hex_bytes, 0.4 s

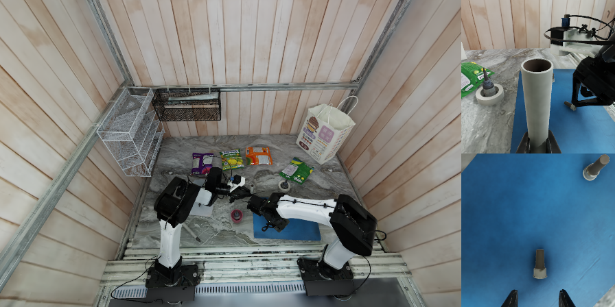R 197 855 319, 30 93 22, 62 -1 -78, 35. L 75 790 422, 99 11 -13, -13 -2 -99, 13. Camera 905, -1 76 64, 100 2 0

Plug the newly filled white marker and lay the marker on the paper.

7CA80388D805801807A82800800800800800800FFF
